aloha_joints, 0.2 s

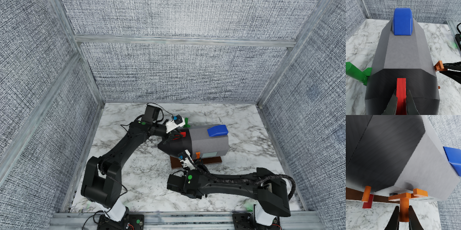R joints 73 105 71 -61 66 45, 238 -52 146, 86 -31 -41, 9 -70 71, 13. L joints -20 96 75 -30 51 43, 340 37 216, 11 -87 -49, -99 -13 0, 11. Camera -92 98 900, 63 -3 -78, -1 -100 3
[-0.346, 1.672, 1.314, -0.521, 0.885, 0.748, 0.12, 1.276, 1.824, 1.236, -1.069, 1.145, 0.780, 0.14]

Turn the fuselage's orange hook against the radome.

[-0.358, 1.671, 1.309, -0.492, 0.884, 0.733, 0.00, 1.284, 1.872, 1.283, -1.097, 1.140, 0.811, 0.13]
